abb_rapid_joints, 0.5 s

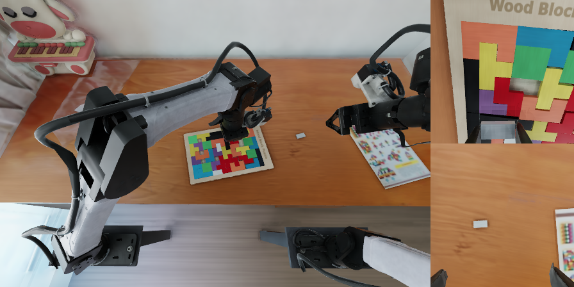R joints -12 76 60 -49 -10 -20, 310 -343 151, 44 9 -89, 19 -98 -1, 92. L joints -48 136 117 -66 -1 26, 325 -47 41, 7 -5 -100, -96 -28 -6, 29. Camera 53 -1 558, 42 1 -91, 1 -100 0
T_ROB_R: MoveAbsJ [-12.0,76.5,59.9,-48.8,-10.2,-20.0], vmax, fine, tool0;
T_ROB_R: g_MoveTo 91.6;
T_ROB_L: MoveAbsJ [-48.4,136.3,116.9,-65.9,-0.6,25.9], vmax, fine, tool0;
T_ROB_L: g_MoveTo 28.8;

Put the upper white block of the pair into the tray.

T_ROB_R: g_MoveTo 91.4;
T_ROB_L: MoveAbsJ [-51.2,142.2,126.7,-70.2,-2.3,27.0], vmax, fine, tool0;
T_ROB_L: g_MoveTo 22.7;
